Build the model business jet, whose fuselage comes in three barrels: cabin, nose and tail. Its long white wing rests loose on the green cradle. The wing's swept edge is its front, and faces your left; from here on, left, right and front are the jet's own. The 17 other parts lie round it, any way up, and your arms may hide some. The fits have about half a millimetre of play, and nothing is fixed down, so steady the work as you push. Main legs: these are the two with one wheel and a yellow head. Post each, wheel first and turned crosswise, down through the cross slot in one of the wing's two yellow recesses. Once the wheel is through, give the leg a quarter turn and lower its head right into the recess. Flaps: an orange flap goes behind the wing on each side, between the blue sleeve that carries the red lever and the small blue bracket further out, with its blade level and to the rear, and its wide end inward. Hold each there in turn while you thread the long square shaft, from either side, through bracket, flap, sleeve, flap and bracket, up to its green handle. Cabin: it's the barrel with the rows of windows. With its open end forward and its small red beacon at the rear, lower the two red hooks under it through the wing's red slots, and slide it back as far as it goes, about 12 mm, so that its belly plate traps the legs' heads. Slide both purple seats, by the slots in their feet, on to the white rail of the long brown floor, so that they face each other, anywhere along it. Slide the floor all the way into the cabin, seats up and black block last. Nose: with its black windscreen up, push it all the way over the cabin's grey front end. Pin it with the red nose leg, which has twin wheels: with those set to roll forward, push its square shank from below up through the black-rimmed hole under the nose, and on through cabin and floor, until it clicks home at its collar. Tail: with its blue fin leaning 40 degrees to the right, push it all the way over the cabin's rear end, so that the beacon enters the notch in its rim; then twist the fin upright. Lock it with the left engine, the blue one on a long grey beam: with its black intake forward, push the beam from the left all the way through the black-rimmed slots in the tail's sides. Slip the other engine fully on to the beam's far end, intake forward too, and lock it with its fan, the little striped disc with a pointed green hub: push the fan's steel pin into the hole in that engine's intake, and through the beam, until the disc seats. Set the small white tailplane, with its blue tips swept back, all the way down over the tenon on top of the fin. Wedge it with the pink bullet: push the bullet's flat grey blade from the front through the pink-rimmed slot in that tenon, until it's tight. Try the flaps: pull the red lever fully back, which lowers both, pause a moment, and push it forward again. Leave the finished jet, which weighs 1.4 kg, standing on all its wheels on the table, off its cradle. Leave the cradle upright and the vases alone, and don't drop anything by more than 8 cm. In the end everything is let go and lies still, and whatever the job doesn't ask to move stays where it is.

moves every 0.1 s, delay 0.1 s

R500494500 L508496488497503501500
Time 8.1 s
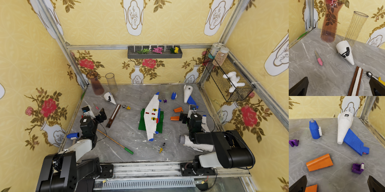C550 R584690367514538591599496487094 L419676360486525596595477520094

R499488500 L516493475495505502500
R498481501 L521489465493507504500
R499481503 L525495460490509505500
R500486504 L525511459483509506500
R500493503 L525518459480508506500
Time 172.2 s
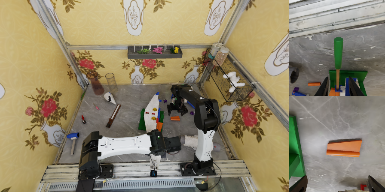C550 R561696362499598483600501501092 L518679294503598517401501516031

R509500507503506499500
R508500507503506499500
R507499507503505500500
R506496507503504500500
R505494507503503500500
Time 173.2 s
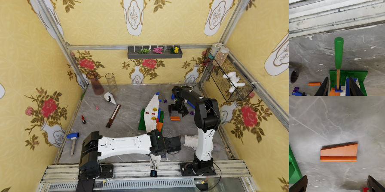C550 R563700363498598482600500494092 L518679294504598517401501516031

R501492505503500500500
R500492505503500500500
R500492504
R500494503
R500495501
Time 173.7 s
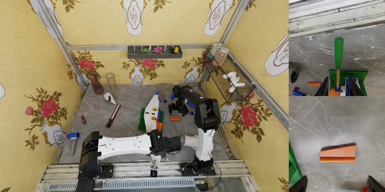C550 R564699364498599484600500493092 L518679294504598517401501516031

R500496500
R500496500
R500497500
hold
hold
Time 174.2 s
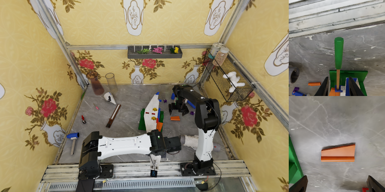C550 R564698364498599485600501493092 L518679294504598517401501516031

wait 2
R499512497
R499521496
R498526495
R498528495
R497526498
R498525499
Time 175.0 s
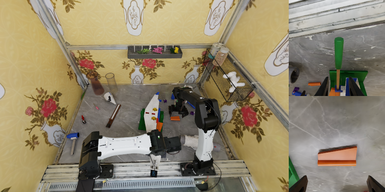C550 R564703363498599485600501493092 L518679294504598517401501516031

R498523498
R498522497
R498522497
R498523496
R499523495
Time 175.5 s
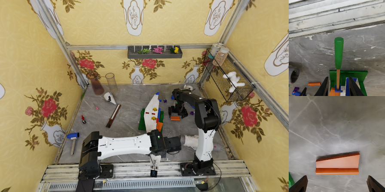C550 R564706363498599487600501493092 L518679294504598517401501516031

R499523494
R498521494
R498519495497500500500
R499518494497500500500
R499517493496500500500
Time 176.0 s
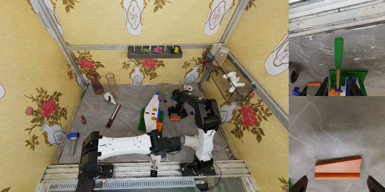C550 R564708364498599488600501493092 L518679294504598517401501516031

R499517493496499500500
R498516493496499500500
R499515494496500500466
R499512495497500500466
R498506498499500500481
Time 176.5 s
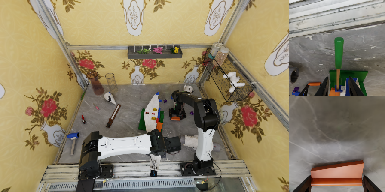C550 R564711362498599486600501493072 L518679294504598517401501516031

R498505498499500500488
R498505498499500500488
R498504498499500500488
R498504498
R498504499
R498504498
R498504499
R498504499
R498504499
R498504499
R498504499
R499504499
R499504499
R498504499
R499504499
R499504499
R498491498 L502493504503496495509
R498478498 L503487508507492489509
R494469487500503503490 L504483511509490485505
R490460478501506506490 L506479512510489483500
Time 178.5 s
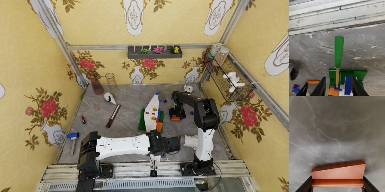C550 R564710361499599484600500492072 L517678295508597521401505512039

R489454474504509508490 L508481512509489484500
R486450469505511510490 L510484512509489485500
R483452468505512511490 L509486512508489486500
R480456465504513512490 L509485511509490486500
R484465472502511510490 L508486510507492488500
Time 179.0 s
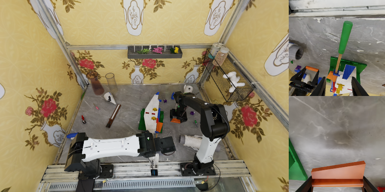C550 R559699349488599488598510480072 L518672298520593532402520503039

R483465473502511511490 L508485510507492487500
R481464473501512512490 L508485511508491487500
R478460467501513514490 L508484511508490486500
R482464475502510512490 L509485509507491488500
R481463475500510513490 L509484511507491486500
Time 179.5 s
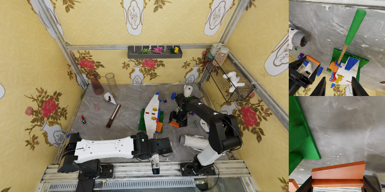C550 R553689339475596491592521467072 L518668300527587541405531497039

R479464474498511513490 L508484512508490485500
R475462468497512515490 L508482512509490484500
R481467474499509512490 L509483510507492487500
R480465475497509513490 L510481510508491486500
R478465476496510514490 L509481512508490485500
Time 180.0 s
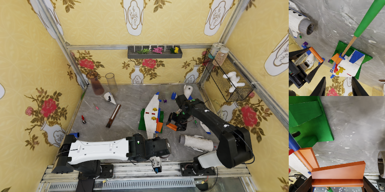C550 R546681331462592493584531456072 L519665303533580550410542492039

R475463473495510516490 L508480512509489484500
R472458473494511517490 L508477514509488482500
R472458474493511517490 L509476514510488481500
R473461478492510516490 L509477513509489482500
R480467484494507513490 L508481511508491485500
